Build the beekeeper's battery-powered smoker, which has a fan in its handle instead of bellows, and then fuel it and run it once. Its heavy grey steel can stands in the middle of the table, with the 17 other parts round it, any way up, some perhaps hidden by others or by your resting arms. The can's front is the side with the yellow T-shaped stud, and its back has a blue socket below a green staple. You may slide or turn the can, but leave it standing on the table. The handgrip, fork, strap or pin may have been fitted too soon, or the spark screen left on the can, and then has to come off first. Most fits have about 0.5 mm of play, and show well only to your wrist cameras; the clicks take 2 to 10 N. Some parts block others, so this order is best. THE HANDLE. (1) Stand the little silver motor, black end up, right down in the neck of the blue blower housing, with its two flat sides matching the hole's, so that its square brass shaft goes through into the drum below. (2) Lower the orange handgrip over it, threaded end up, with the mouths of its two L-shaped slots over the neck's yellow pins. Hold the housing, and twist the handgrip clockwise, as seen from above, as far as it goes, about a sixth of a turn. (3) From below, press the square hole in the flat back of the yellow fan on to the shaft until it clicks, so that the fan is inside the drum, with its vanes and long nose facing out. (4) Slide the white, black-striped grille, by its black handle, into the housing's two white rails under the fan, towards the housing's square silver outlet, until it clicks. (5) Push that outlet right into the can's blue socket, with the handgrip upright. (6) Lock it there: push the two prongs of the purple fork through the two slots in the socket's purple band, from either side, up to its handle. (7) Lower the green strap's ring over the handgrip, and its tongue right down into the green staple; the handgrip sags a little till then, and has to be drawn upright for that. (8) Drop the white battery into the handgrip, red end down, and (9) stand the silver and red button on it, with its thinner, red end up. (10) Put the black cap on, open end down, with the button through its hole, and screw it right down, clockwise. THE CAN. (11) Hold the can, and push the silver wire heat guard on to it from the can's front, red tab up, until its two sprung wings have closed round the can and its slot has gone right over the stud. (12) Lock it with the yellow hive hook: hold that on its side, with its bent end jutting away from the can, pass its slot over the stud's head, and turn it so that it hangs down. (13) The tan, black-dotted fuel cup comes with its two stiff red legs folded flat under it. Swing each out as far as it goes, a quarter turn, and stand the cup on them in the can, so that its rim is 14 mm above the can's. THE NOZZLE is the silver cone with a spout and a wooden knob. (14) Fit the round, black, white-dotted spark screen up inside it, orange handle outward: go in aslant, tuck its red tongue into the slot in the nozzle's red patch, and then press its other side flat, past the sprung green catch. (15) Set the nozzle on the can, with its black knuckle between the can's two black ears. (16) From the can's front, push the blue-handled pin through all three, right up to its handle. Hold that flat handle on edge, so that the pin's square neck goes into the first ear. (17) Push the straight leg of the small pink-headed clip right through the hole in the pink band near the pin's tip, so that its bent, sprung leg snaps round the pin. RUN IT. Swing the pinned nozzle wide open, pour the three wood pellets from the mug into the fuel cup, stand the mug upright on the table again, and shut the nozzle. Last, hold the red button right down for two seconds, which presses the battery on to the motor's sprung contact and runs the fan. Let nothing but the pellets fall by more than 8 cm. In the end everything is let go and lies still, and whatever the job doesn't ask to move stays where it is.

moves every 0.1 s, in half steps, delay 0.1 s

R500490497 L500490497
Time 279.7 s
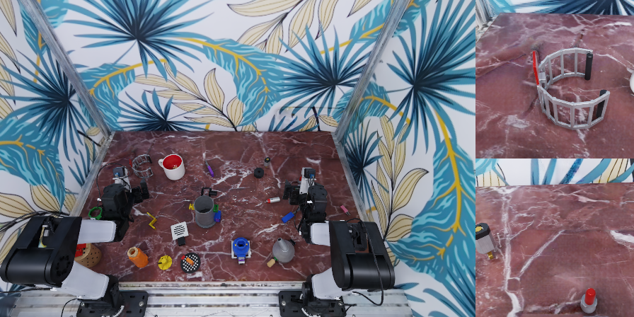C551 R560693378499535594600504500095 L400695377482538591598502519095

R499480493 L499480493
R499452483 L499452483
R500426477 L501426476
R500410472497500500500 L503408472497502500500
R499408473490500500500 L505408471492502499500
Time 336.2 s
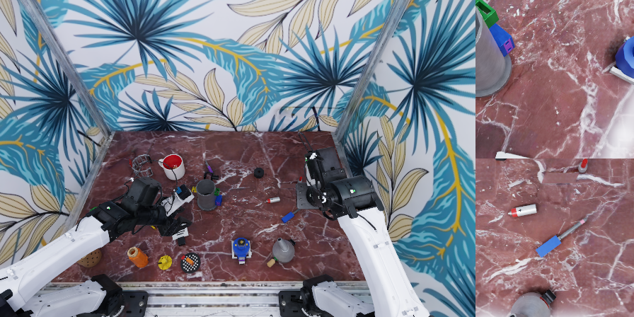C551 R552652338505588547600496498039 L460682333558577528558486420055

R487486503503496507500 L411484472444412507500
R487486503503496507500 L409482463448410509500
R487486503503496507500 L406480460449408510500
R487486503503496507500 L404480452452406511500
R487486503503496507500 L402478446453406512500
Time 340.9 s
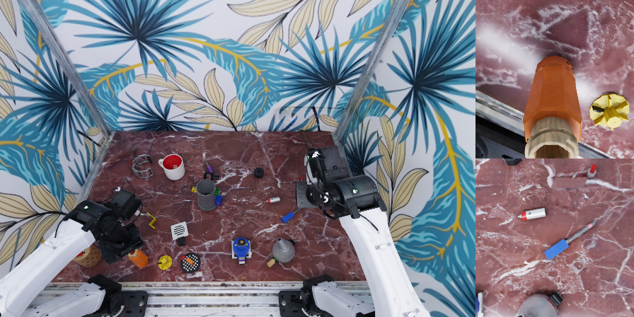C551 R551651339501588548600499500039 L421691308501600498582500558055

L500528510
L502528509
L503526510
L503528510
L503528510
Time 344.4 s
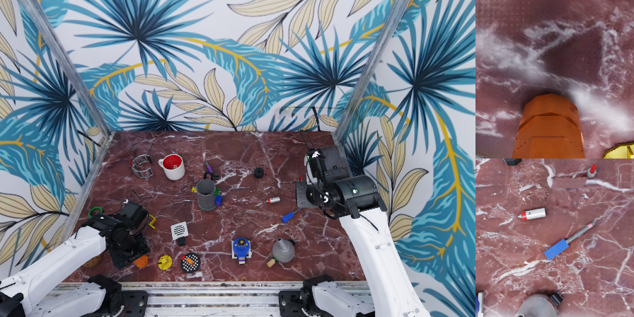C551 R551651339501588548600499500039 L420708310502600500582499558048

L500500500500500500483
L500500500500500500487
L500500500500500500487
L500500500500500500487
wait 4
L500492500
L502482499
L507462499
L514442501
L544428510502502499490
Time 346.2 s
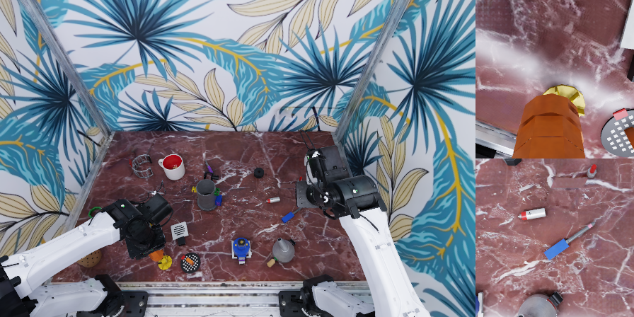C551 R551651339501588548600499500039 L439696312501600499587500548038

L654458522502496496490
L655458523502496496490
L653458520500498497490
L649460516499500498490
L644460512498502501490
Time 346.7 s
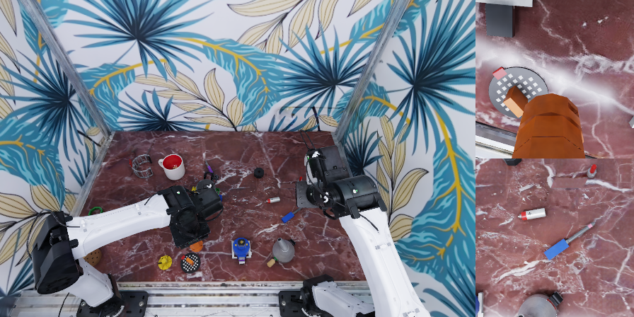C551 R551651339501588548600499500039 L472690318503600500589497545038

L638462509497504503490
L622468504495504504490
L604474501495504507490
L567486494493502508490
L542496489493502508490
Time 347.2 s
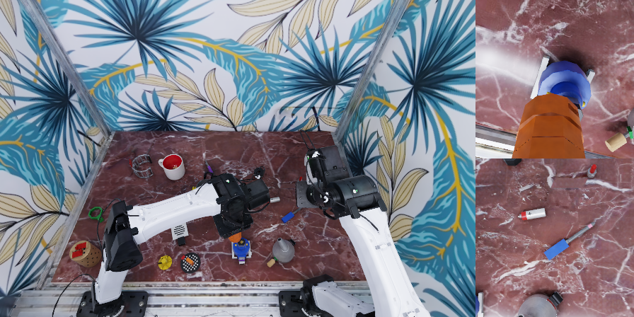C551 R551651339501588548600499500039 L502684323507600501591494540038

L512508483495500509490
L502510483495500507490
L500510484497500505490
L501512486
L501512486
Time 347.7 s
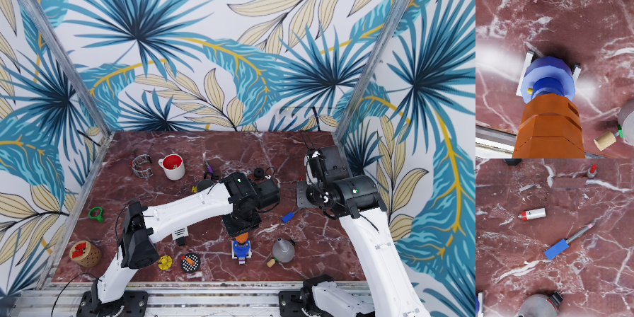C551 R551651339501588548600499500039 L505685323504600500592496540038

L501510486
L504508486
L504508486
L504508486
L503508487
L503508487
L503508487
L504506489
L504506489
L504506489
L502506490
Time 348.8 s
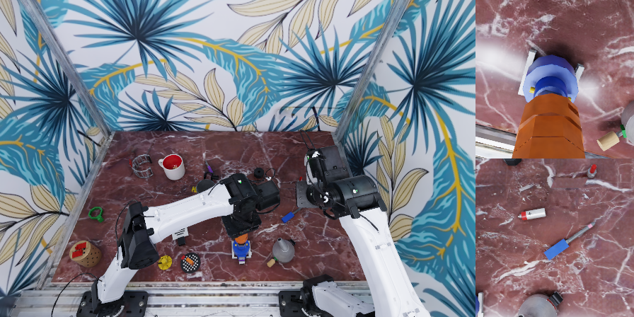C551 R551651339501588548600499500039 L505685323503600499592497540038

L502506490
L504506492
L502506493
L502506493
L502506493
L502506493
L502506493
L502506493
L502506493
L502506493
L502502493
L501500494
L500498497
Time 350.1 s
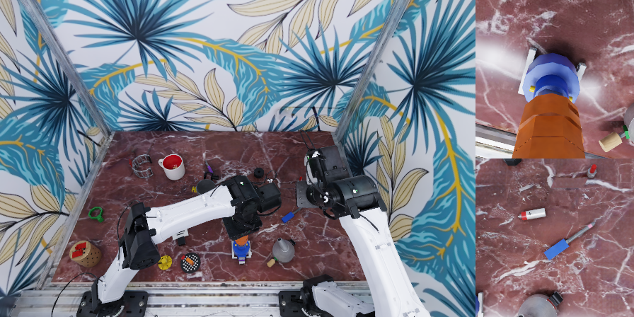C551 R551651339501588548600499500039 L506687322502600499592498540038

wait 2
L501504494
L504510492
L504516492
L503518495
L504518499
L506514501
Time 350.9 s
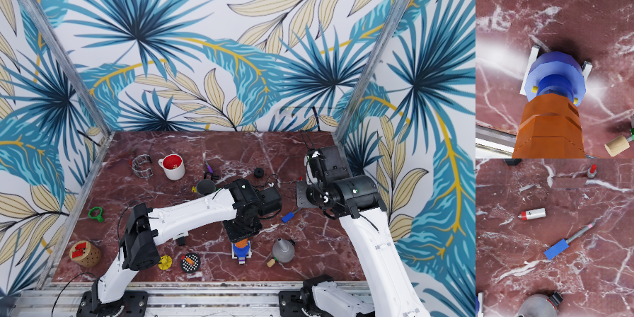C551 R551651339501588548600499500039 L505689321501600498592500540038

L507512502
L504512502
L504508502
L504498502
L507490502
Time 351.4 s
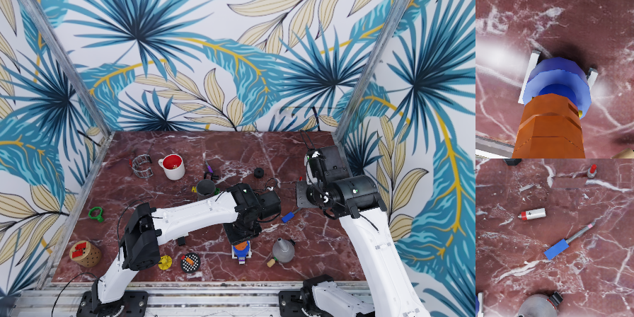C551 R551651339501588548600499500039 L505694320500600498592501540038

L504488502
L503488500
L503488500
L503488500
L501488502
L503488500
L503488500
L503488500
L503488500
L501488502
L501488502
L503488500
L501488502
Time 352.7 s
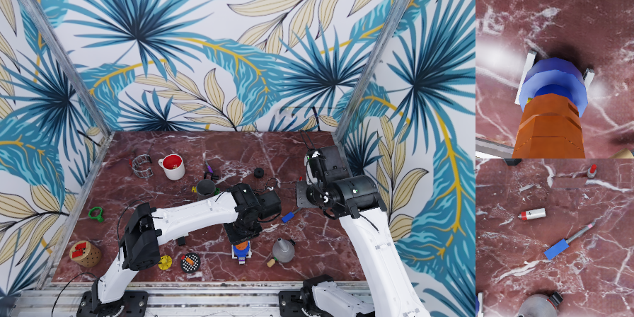C551 R551651339501588548600499500039 L506694321501600498592500540038

L500488500
L500488500
L500488500
L500488500
L500488500
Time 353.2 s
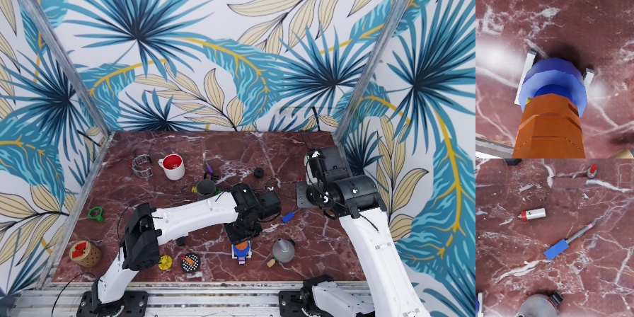C551 R551651339501588548600499500039 L506694321501600498592500540038

L500488500
L500488500
L501488502
L501488502
L503490500
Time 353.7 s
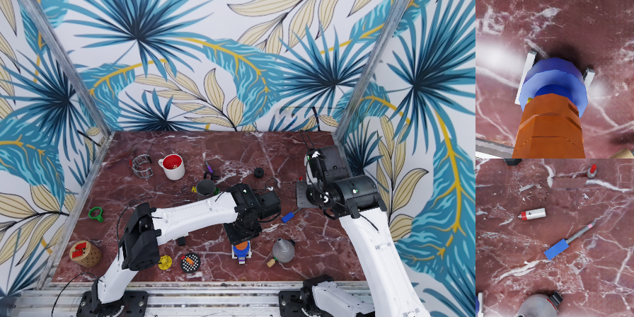C551 R551651339501588548600499500039 L506694321501600498592500540038

L503490500
L501490502
L501490502
L503490500
L501490502
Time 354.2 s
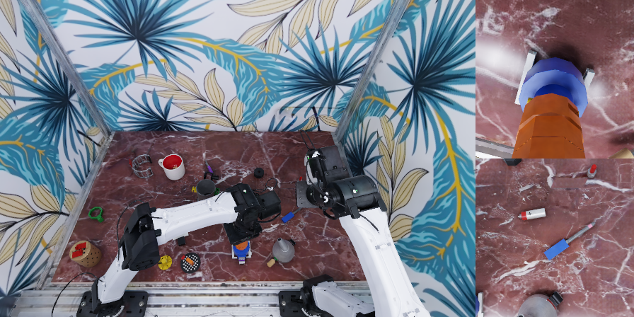C551 R551651339501588548600499500039 L506694321501600498592500540038

L501490502
L501490502
L501490502
L503494500
L503500500
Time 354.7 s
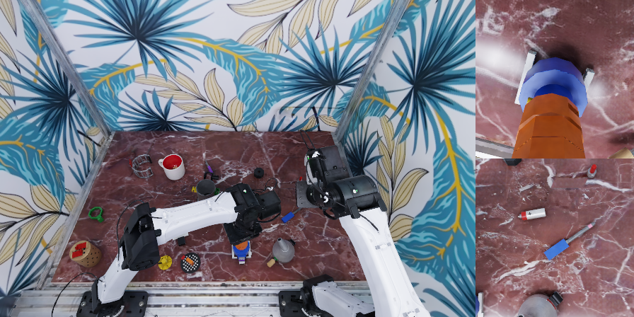C551 R551651339501588548600499500039 L506694321501600498592500540038

hold
hold
hold
hold
L500502500
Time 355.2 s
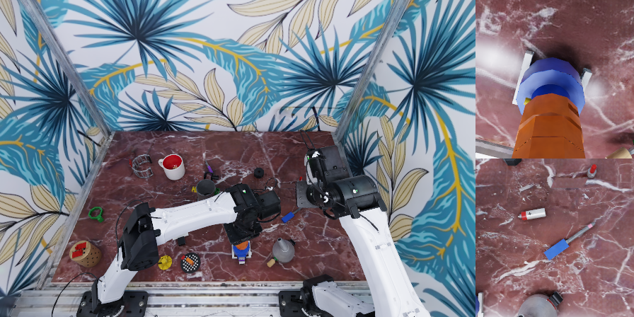C551 R551651339501588548600499500039 L506694321502600499592499540038

L499506498
L499504498
hold
hold
hold
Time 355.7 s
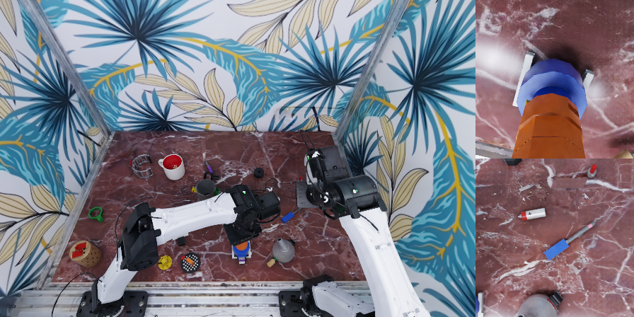C551 R551651339501588548600499500039 L506695321502600499592499540038

hold
L500502500
L500506500
L502508499
L502506499
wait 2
L500504500
L500506500
L500506500
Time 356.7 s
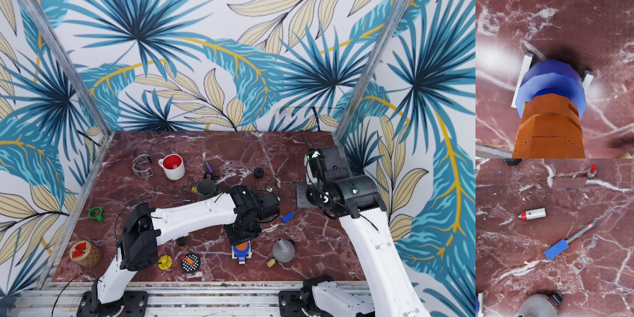C551 R551651339501588548600499500039 L506696321502600499592498540038

hold
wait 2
L500506500
L500512500
L500512500
L501514502
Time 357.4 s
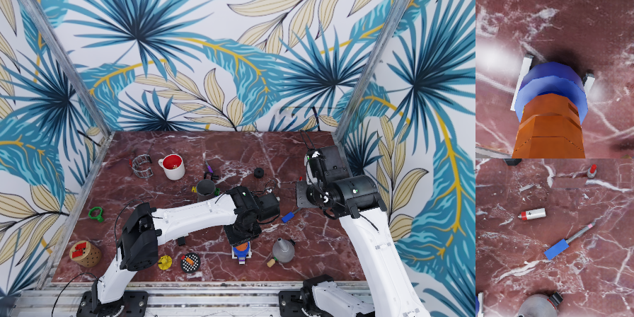C551 R551651339501588548600499500039 L506697320502600499592499540038

L503514500
L500512500
L500514500
L501516502
L501516502
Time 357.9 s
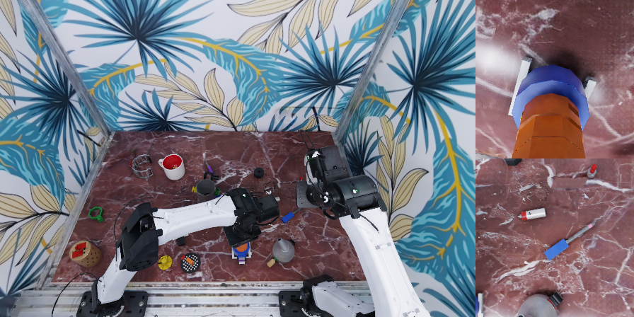C551 R551651339501588548600499500039 L506699320503600499592498540038

L501516502
L501516502
L501514502
L501512502
L501512502
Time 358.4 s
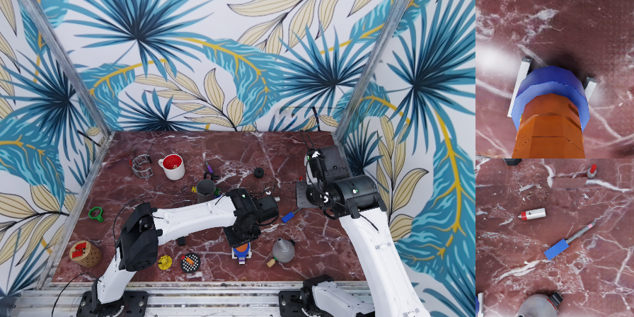C551 R551651339501588548600499500039 L506699320503600499592498540038

L501512502
L501512502
L501510502
L501510502
L501510502
L501510502
L501510502
L501510502
L502510499
L500508500
L500506500
L500506503498506501490
L500506503498512501490
L503506503498508501490
L503506500500502503490
L504506499500494503490
L504506499500488503490
L503506500500488503490
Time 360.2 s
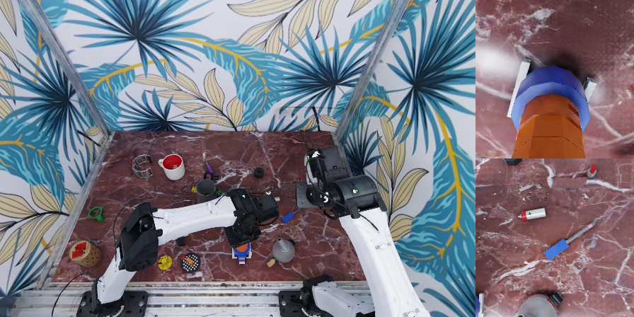C551 R551651339501588548600499500039 L506700320503600499592497539038

L502506499500492503490
L500504497500502503490
L500504497500512503490
L499504498500512503490
L497506497500512503490
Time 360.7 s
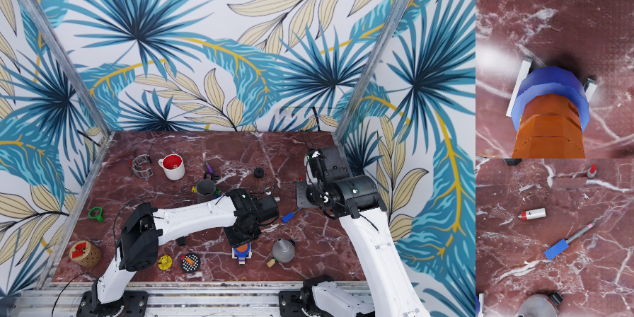C551 R551651339501588548600499500039 L506700320503600499591497541038

L496506498500502503490
L494506499500494503490
L496506501500490503490
L496506501500488503490
L496504501500496503490
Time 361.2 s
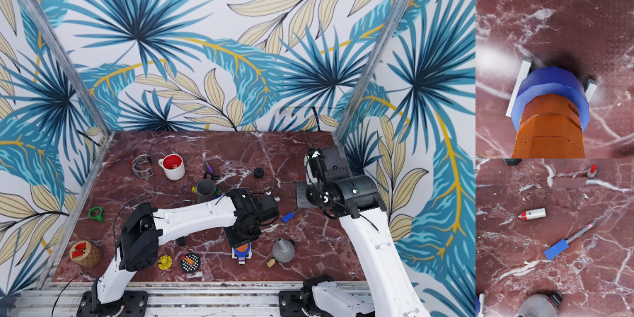C551 R551651339501588548600499500039 L506700320503600499592497540038

L497504500500502503490
L497504500
L497506500
L497506500
L497506500
L497504500
L497504500
L498504501
L497504500
L497504500
L497506500
L497506500
L497504500
L497504500
L498510501500506503490
L498516501500512503490
L498516501500526503490
L498516501500540503490
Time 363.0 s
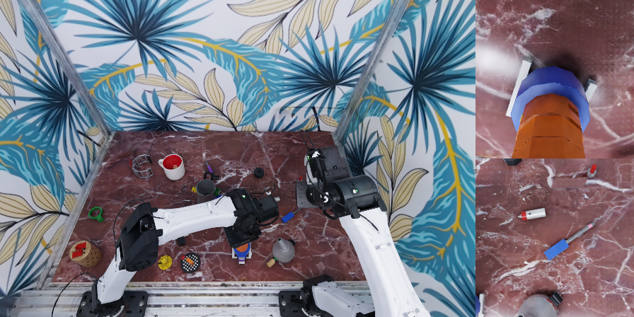C551 R551651339501588548600499500039 L506700320503600499592497540038

L497516500500550503490
L497516500500554503490
L497516500500558503490
L496516501500558503490
L497516500500560503490
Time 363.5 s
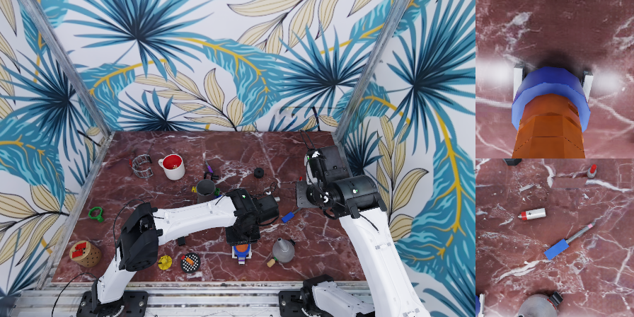C551 R551651339501588548600499500039 L506700320503600498599497512038

L498516501500560503490
L503516503500560503490
L503516503501560502490
L505516503500562500490
L505516503500562500490
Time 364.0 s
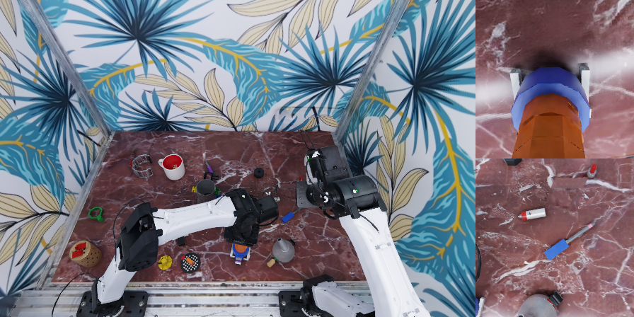C551 R551651339501588548600499500039 L505700320501600497598498478038

L505516503500560500490
L505516503498560501490
L505516503498560501490
L505516503498560501490
L505514503498560501490
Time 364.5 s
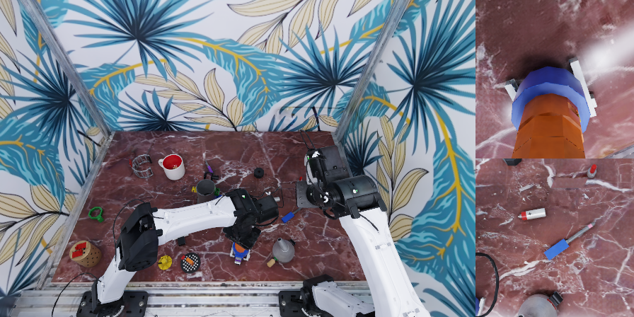C551 R551651339501588548600499500039 L505700320500600497586498449038

L507516505498558501490
L507516505498558501490
L507514505498558501490
L507514505498544501490
L507514505498528501490
